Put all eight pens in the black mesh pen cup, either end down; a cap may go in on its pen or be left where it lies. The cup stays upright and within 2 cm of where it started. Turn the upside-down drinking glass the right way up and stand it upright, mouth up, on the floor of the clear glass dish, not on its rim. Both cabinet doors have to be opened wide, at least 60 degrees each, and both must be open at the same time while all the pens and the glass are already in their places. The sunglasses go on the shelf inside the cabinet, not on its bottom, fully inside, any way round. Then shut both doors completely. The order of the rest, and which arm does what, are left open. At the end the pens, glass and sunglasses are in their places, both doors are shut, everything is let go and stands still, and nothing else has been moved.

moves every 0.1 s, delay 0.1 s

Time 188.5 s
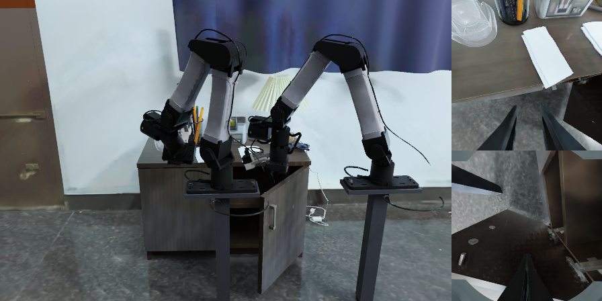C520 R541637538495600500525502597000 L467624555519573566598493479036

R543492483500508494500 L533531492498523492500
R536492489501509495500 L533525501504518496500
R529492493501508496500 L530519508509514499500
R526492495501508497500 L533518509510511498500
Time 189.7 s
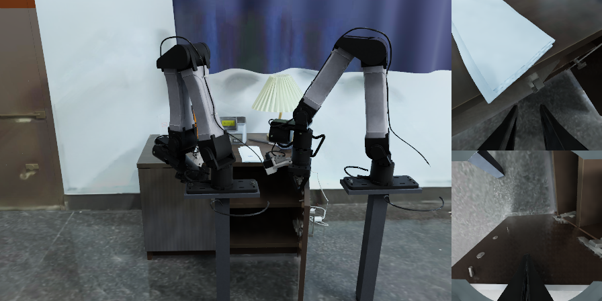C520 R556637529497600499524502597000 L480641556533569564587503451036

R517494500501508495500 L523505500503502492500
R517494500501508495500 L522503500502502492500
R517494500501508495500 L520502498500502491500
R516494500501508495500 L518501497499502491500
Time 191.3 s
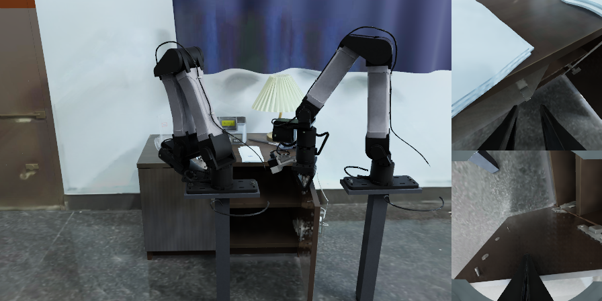C520 R561635528502600499531500595000 L486642557539564566586500450036

R498500501
R498500501
R498500501
R498500501
R498500501
R498500501
R498500501
R498500501
R497500501
R498500501
R498500501
R498500501 L500501501
R498500500 L501502503
R498500500 L501502505
R498500500 L501503507
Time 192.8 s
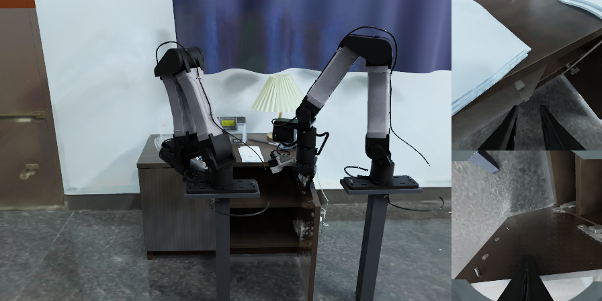C520 R561635528501600499531500595000 L487643557540564565586499449036

R498500500 L499502507
R498500500 L499503508
R498500500 L498502509501498502500
L498502509
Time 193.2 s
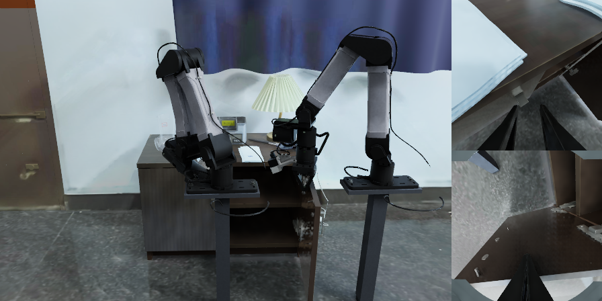C520 R561635528501600499531500595000 L488644559541565564585497448036

L497501508501498502500
L496501508501498503500
L496501506501498503500
L496501504502498502500
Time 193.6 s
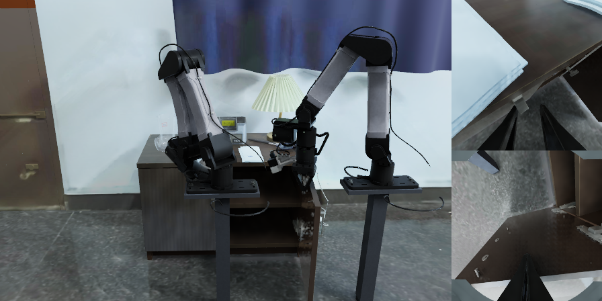C520 R560635528501600499531500595000 L489644560541565564586497448036

L496500503502498502500
L496500502
L495499503502499502500
L495499503
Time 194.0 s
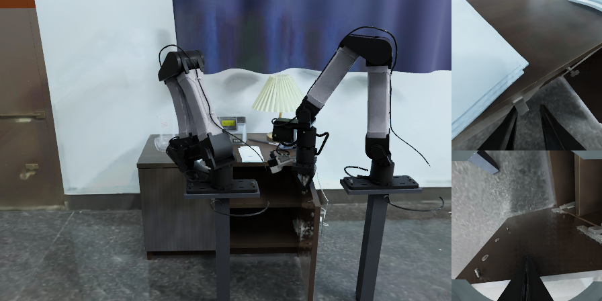C520 R560635528501600499531500595000 L489644561540565565586497449036

L496500502
L497500502
L497499502
L497499502
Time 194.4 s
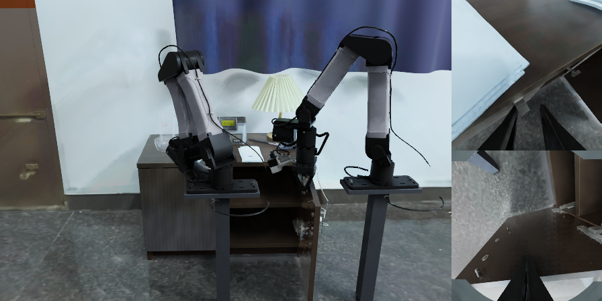C520 R560635528501600499531500595000 L489644561540565565586498449036

L498499502
L498499502
L498499502
L498499502
L498499502
L498499502
hold
L499499501500500501491
L500499502500500501491
L501500502500500500487
L502500501499500499492
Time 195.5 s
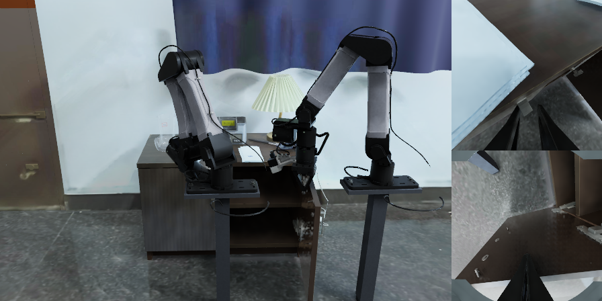C520 R560635528501600499531500595000 L488644561538565566586500450025

R499495500 L504500502
R499490500 L507500501
R498475501500500500514 L507500501499501497489
R499461503500500500507 L507499501500501498489
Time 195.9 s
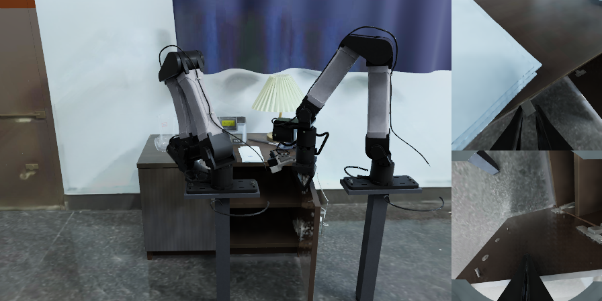C520 R560634528500600500531500595002 L487645562537566566587501451019

R499461502 L508499500500502497492
R510468512499498502506 L508499500500502497492
R523476520499496503510 L508499500500503497492
R526481523499496503506 L509499499500503497490
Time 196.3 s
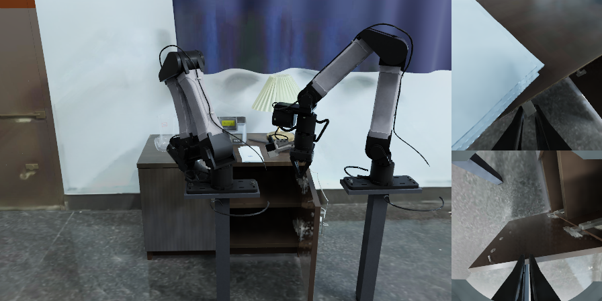C520 R558623532494600503531499595012 L487645562536566566587501451017

R525487523499493505512 L509499495499504498490
R525493522498490506512 L510499492498506498490
R526495526498489508507 L510500489497507498490
R517496517498490508500 L510499489498507499490
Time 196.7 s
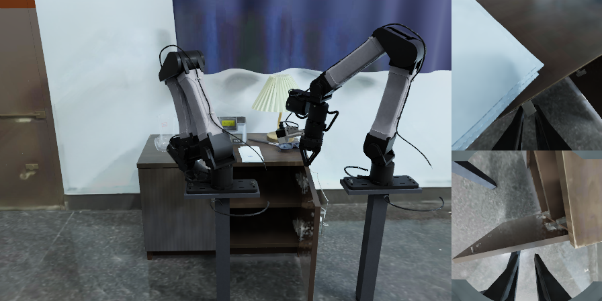C520 R566618544487599506531499595026 L487645562536566566587501451017

R511494518500488510513 L511500486498508499490
R510494522500487513512 L511500483497510499490
R513493530501488515507 L512501480496511499490
R507493523501490513500 L512500483497510499490
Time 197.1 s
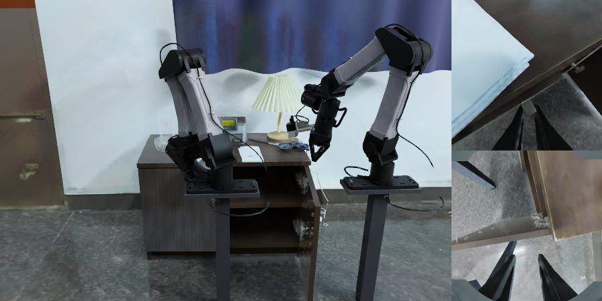C520 R573617552479598505526501597039 L487645560537568563586502449017

R501492526503487515513 L512501481496511499490
R499491532503487517513 L512501479495512499490
R503489542504488520507 L511501475494513500490
R503489546505487521507 L510501473493514501490
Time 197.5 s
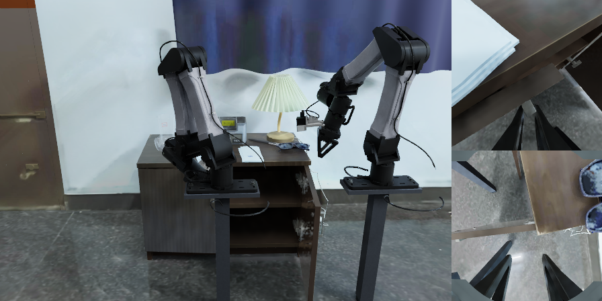C520 R579616560468595504520502598052 L487645556538570560583502444017

R500489545506486522507 L510501472492515502490
R498489542506486522500 L510501472492515502490
R497490542506486523500 L509501471491515502490
R496490542506486524500 L508501471491515503490
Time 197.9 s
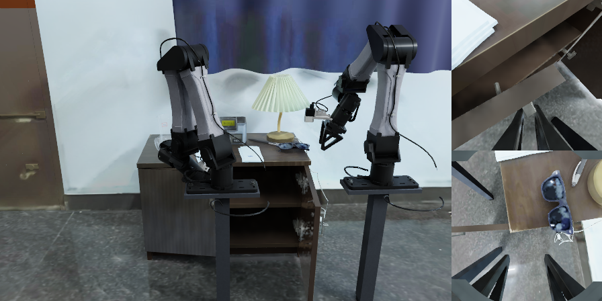C520 R583615575453588506512499599058 L486645552540574554578503438017

R495492536505487522500 L508501471491514503490
R494493527503488523500 L508502471490514503490
R492493518501489522500 L507502471490514503490
R493494514499490521500 L507502472490514503490
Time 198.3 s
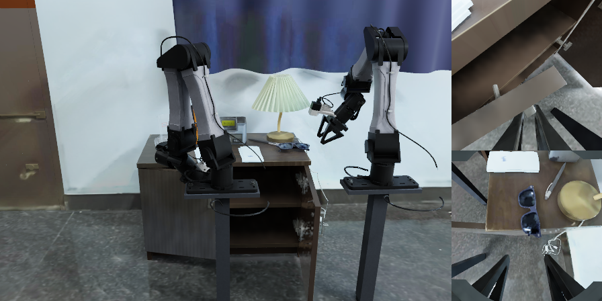C520 R585614589439579508502491600058 L485645547540578548574504432017

R492494508498492518500 L508502474490512502490
R492494502498493518500 L507502474490512503490
R492494498497494518500 L507502473490512503490
R493495498496494518500 L506502472490512503490
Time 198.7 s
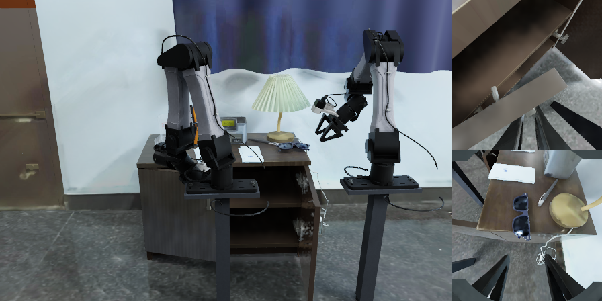C520 R585613594429570506495487599058 L484645544539581543570505428017

R494495499496495518500 L506502473489512502490
R494495497495496515500 L507502475490511501490
R494494494495497514500 L507502475490511502490
R494494493495498513500 L507502474490511502490
